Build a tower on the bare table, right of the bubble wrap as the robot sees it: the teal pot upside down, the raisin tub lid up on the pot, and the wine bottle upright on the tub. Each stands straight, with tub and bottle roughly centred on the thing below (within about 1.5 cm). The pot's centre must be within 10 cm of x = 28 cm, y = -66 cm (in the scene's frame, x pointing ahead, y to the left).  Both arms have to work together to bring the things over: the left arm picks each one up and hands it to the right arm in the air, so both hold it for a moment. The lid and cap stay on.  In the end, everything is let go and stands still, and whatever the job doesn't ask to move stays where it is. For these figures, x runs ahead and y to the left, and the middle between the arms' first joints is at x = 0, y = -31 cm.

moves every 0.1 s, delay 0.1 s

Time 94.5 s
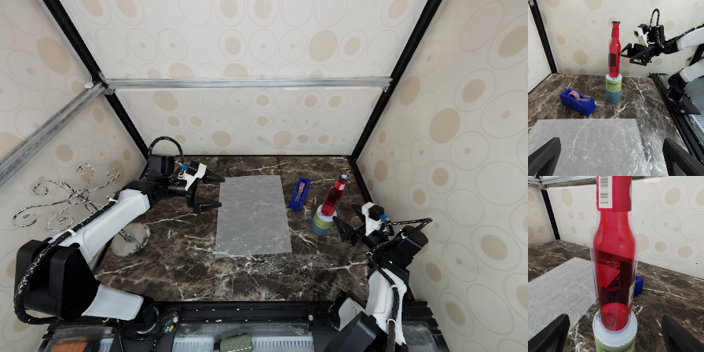C550 R570644337449508585586499552084 L469631344598519502502498400094

hold
hold
hold
hold
hold
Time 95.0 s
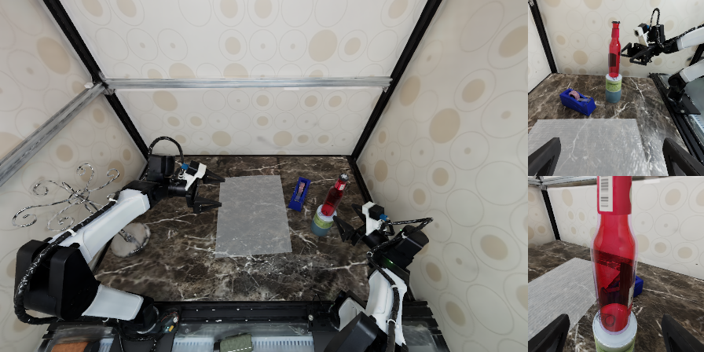C550 R570644336449508585586500552084 L469631344598519502502498400094

hold
hold
hold
hold
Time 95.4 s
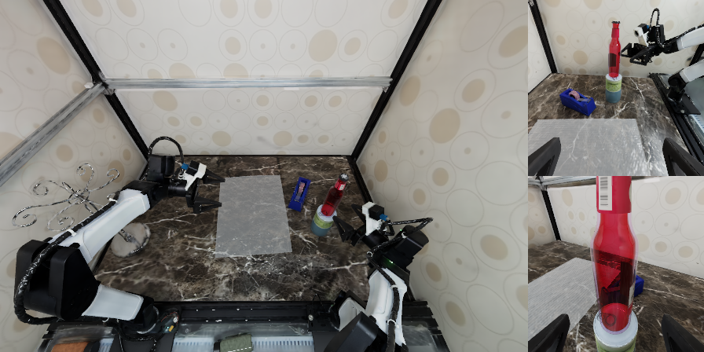C550 R570645336448508585586500552084 L469631344598519502502498400094

hold
hold
hold
hold
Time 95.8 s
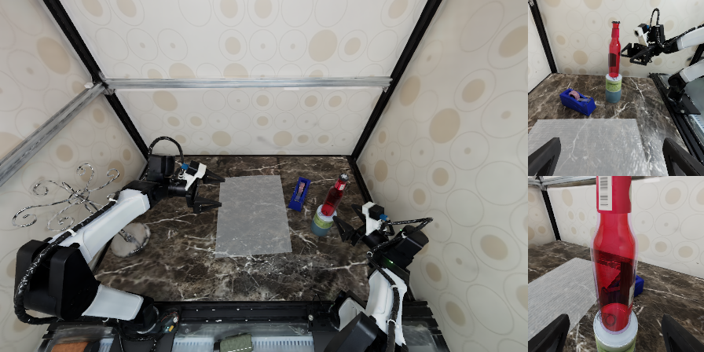C550 R570645336449508585586500552084 L469631344598519502502498400094

hold
hold
hold
hold
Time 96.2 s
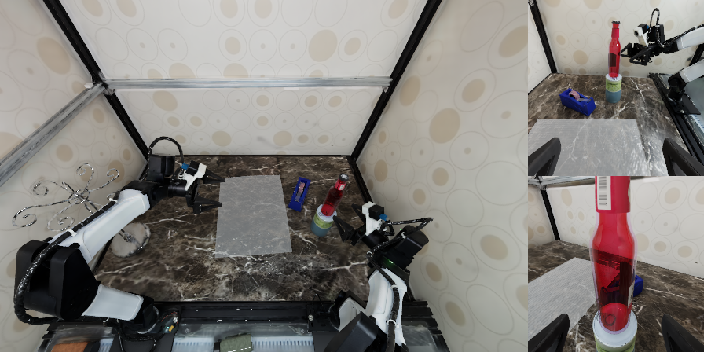C550 R570645337449509586586500551084 L469631344598519502502498400094

hold
hold
hold
hold
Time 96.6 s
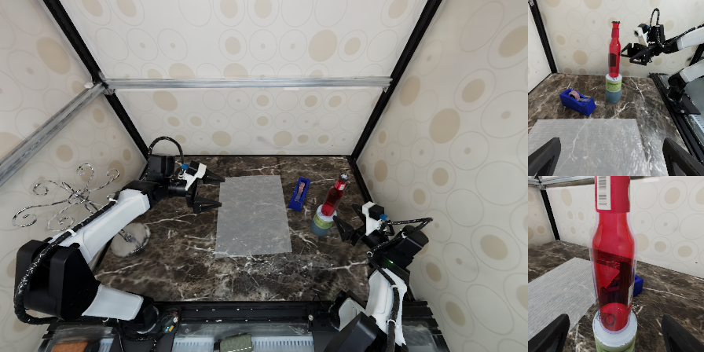C550 R570645337449509586586500551084 L469631344598519502502498400094

done
